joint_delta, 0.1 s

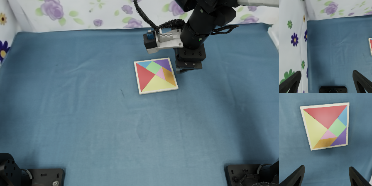R joints 34 104 83 -58 -1 -58, 315 -99 112, 15 11 -98, 99 2 15, 78. L joints 12 78 99 -85 6 12, 277 351 316, 46 -1 -89, -2 -100 0, 94. Camera -5 31 497, 47 -3 -88, -2 -100 3

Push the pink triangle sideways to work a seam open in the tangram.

R515542493538511448499
